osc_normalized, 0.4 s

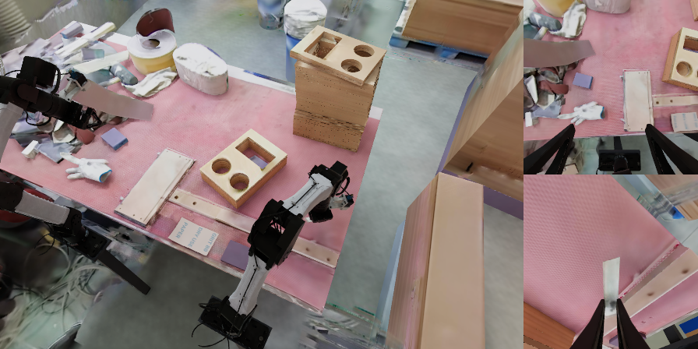R 404 -400 63, 2 0 -100, -78 -62 -1, 17. L 280 355 308, 51 0 -86, 0 -100 0, 95. Camera -90 -443 1016, 50 25 -83, 45 -90 0

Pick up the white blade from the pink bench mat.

[-0.059, 0.239, 0.192, -0.003, -0.043, 0.270, 1.00, 0.000, 0.000, 0.000, 0.000, 0.000, 0.000, -1.00]
